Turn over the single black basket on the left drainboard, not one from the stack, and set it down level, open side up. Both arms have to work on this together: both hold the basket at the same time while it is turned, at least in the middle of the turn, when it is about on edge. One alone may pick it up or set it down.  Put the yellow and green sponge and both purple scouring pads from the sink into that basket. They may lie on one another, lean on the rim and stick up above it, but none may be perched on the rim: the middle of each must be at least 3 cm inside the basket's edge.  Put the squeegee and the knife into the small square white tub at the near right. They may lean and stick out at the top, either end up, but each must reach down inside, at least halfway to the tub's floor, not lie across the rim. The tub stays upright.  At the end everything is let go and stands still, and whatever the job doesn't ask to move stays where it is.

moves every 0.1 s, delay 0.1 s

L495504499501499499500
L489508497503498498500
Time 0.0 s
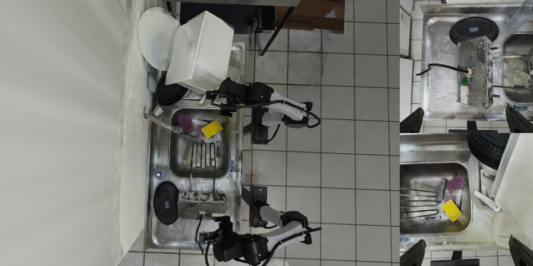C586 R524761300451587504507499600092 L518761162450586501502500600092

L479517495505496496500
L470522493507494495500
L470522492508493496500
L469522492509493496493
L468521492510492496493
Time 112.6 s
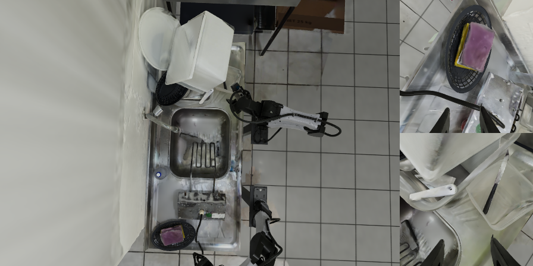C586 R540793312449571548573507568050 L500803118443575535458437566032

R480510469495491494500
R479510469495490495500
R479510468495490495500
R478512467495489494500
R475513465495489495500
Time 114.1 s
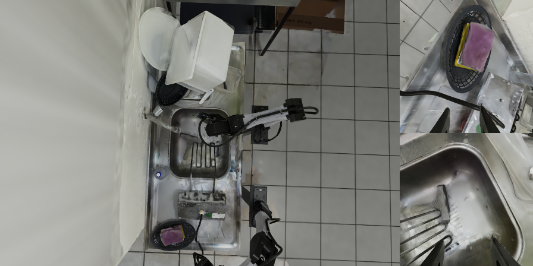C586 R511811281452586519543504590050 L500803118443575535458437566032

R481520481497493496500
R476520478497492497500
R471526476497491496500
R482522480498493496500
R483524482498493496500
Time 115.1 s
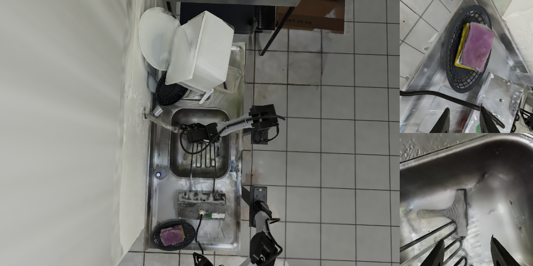C586 R493828270456589510531504595050 L500803118443575535458437566032

R484540493497493496500
R492535495498494495500
R494530498498495496500
R492525499498495497500
R493525500498496497500
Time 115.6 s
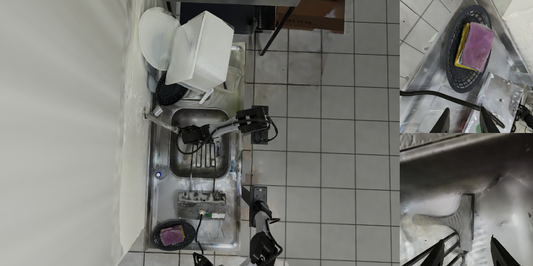C586 R487840268458590506524505597050 L500803118443575535458437566032

R497525501498496497500
R498521500498497498500
R499518500498497497500
R501514499498498497500
R500513499498498498500
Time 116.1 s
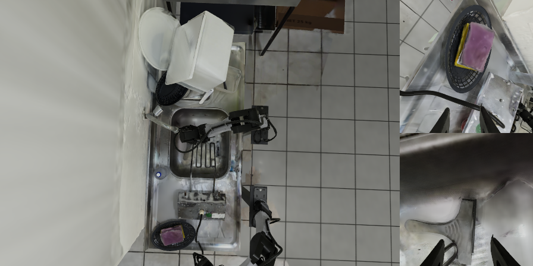C586 R484847269459591504521505598050 L500803118443575535458437566032

R499513499498498498500
R499515500498498498500
R500516500498498498500
R501514500498498498500
R502511499498499498500
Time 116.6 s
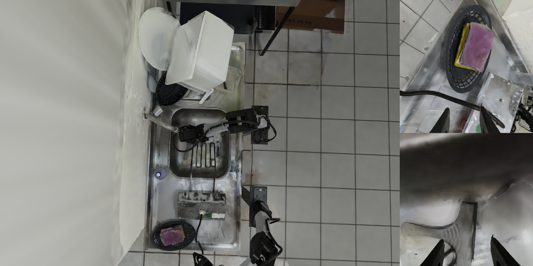C586 R483850269459591503520506598050 L500803118443575535458437566032

R502509499
R502507499
R502507499
R502507499
R502507499
R502506499
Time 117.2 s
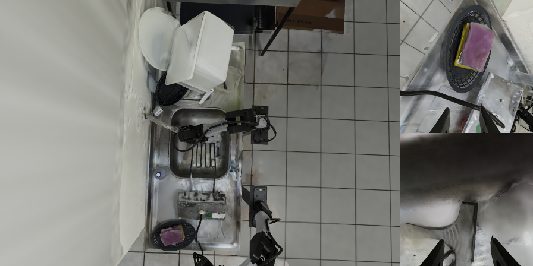C586 R483851269460591502520506598050 L500803118443575535458437566032

R502503499
R501502499
hold
hold
hold
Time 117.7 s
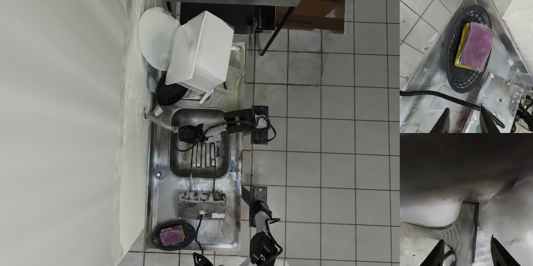C586 R483852269460592501520507598050 L500803118443575535458437566032

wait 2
R500504501501500502500
R500507501501501504500
R503519502502502508500
R508531504503503509500
R515530506504503504500
R514528506504503499500
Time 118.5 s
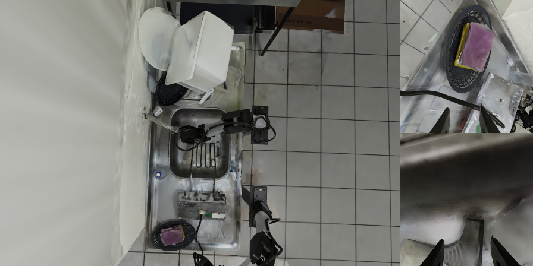C586 R479855269446584500519512597050 L500803118443575535458437566032

R506520504503503500500
R502518502502503502500
R503517502502502501500
R505515502502502500500
R507512502502502499500
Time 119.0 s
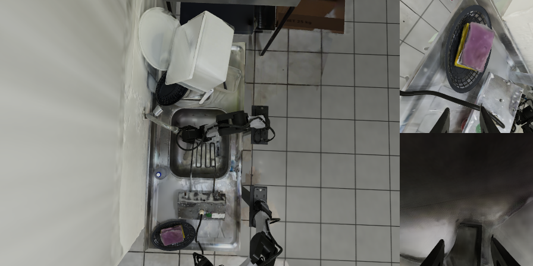C586 R478862270443582502520511597050 L500803118443575535458437566032

R506510502502502498500
R504509502502502498500
R502510501
R498509501
R496504500
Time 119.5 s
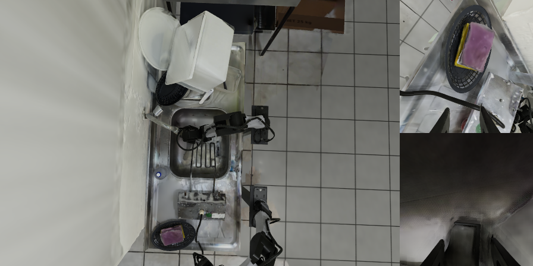C586 R479867270445583503521510597050 L500803118443575535458437566032

R495500500
R498499501
hold
hold
hold
hold
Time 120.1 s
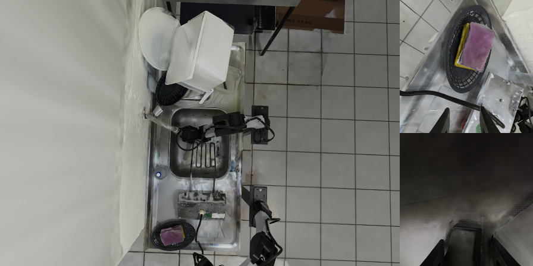C586 R478867270444583504521509597050 L500803118443575535458437566032

hold
R499500499
R500501498
R500502498500500500487
R500502498500500500487
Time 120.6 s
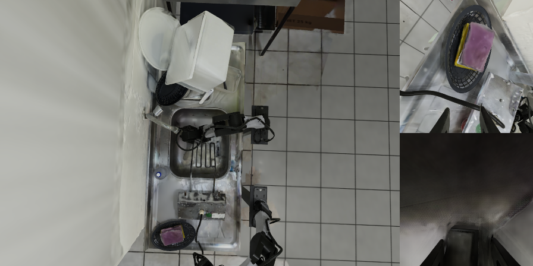C586 R478867271444583506522509597047 L500803118443575535458437566032

R500501498500499500485
R501501498500499500492
R501501498500499500467
R501501498499499500468
R502501498499499500469
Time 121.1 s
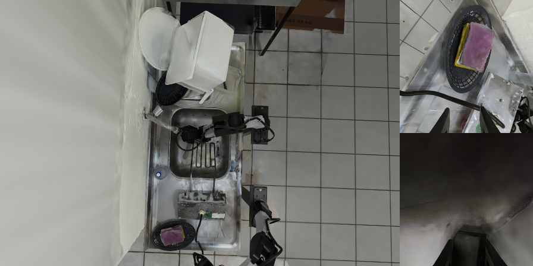C586 R478867271444583506523508597031 L500803118443575535458437566032

R502501498500499500469
R503502498500499500469
R504502498
R504502499
R504502500
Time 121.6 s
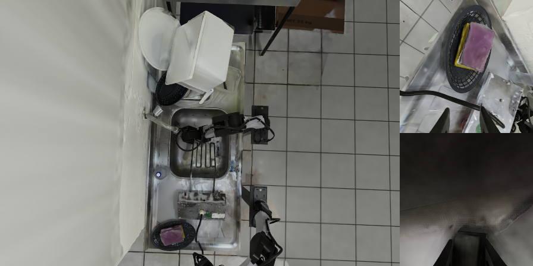C586 R477867270443582505522509597031 L500803118443575535458437566032

R504502501
R504502500
R504502500
R504502500
R503502501
R503502500
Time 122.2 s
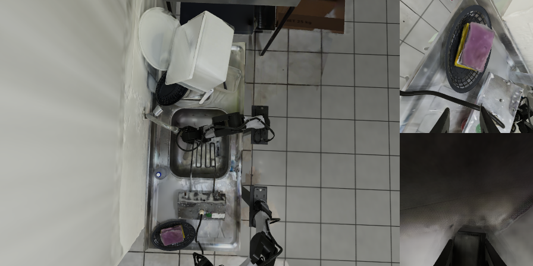C586 R477867270443582505522509597031 L500803118443575535458437566032

R504502507
R504501513
R505501523
R504500531
R504488537
R505477540
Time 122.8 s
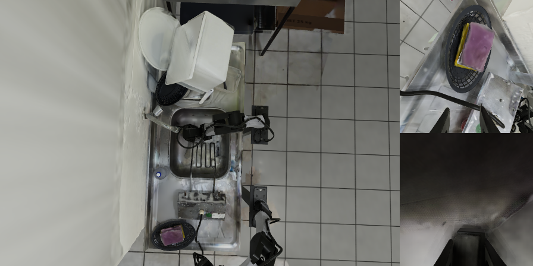C586 R479867275443582503521511597031 L500803118443575535458437566032

R504462531
R496447521501499503490
R491435511501498506490
R489431507500498508490
R494429506505498509490
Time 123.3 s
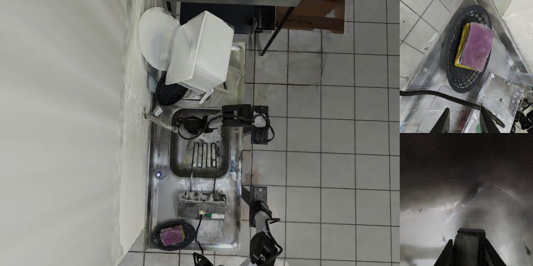C586 R484856284449586506523507597031 L500803118443575535458437566032

R499427506510498510490
R503427504517498512490
R504428503523498513490
R511431506526498513490
R517432512528500512490
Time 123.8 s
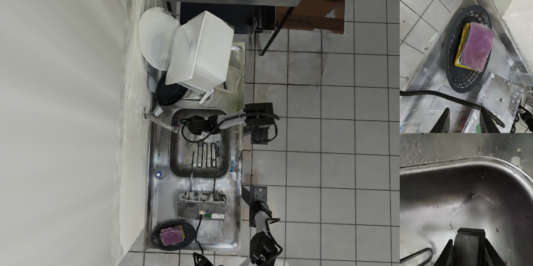C586 R488833282441580514518496598030 L500803118443575535458437566032

R526431522528501512490
R531430527527501512490
R538433533525501512490
R541437534524501511490
R543441534523501509490
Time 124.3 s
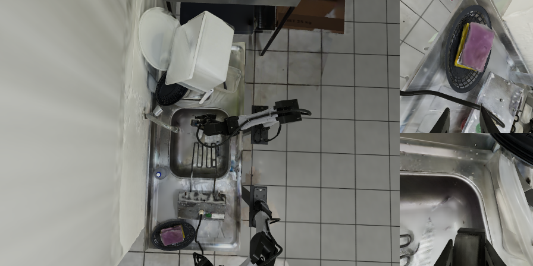C586 R502810289432565534518470594030 L500803118443575535458437566032

R544443533522500508490
R544443533522500508490
R545443533522500509490
R546445534522501508490
R548447535522501507490
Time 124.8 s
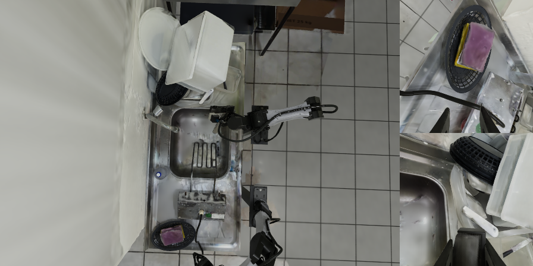C586 R522790299424547545519450585030 L500803118443575535458437566032

R546450536522501506490
R544454535521501505490
R534464531518498503490
R525470526516495502490
R515477520514492502490
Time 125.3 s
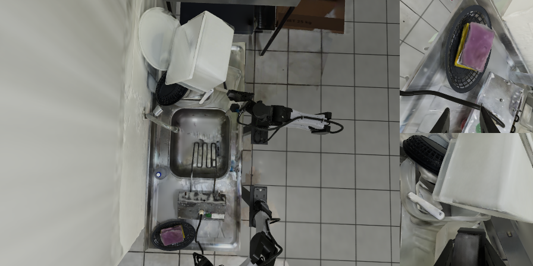C586 R541776316426529561531435569030 L500803118443575535458437566032

R508480515513488503490
R503487516512486502490
R500490517511485502490
R496493519510484502490
R495498522509485501490
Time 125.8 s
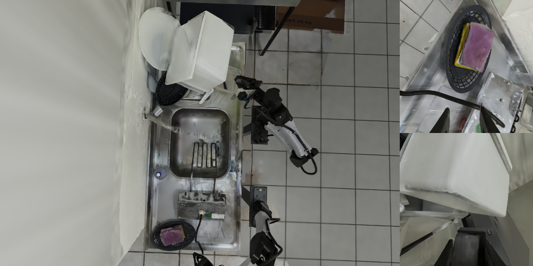C586 R548771332427518566535427559030 L500803118443575535458437566032

R496500522509487501490
R498500524509489501490
R501499527509491501490
R503500530508493501490
R500509528507494499490
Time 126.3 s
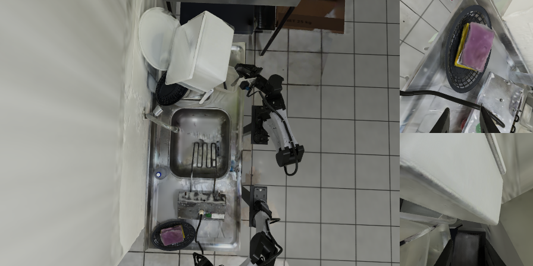C586 R549772348421509561532421552030 L500803118443575535458437566032

R498516527507495498490
R498512517505496498490
R495515504503498496490
R491516493504498494490
R488519490506499493490
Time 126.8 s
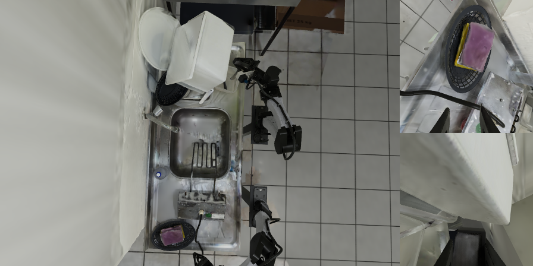C586 R547782355419511557527420554030 L500803118443575535458437566032

R488519492506501493490
R493510497506503494490
R496507500505504495490
R497506501505503496490
R496506500505503496490
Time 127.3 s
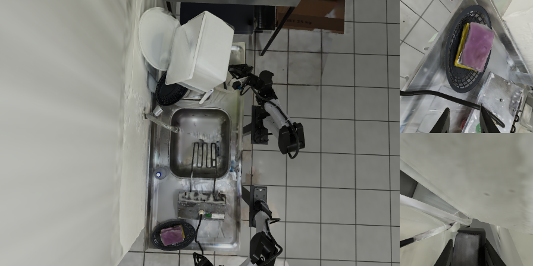C586 R542791350418517555519418554030 L500803118443575535458437566032

R496505501504503496490
R498500502505503497490
R499498503505503498490
R499500503504502498490
R499503502503502497490
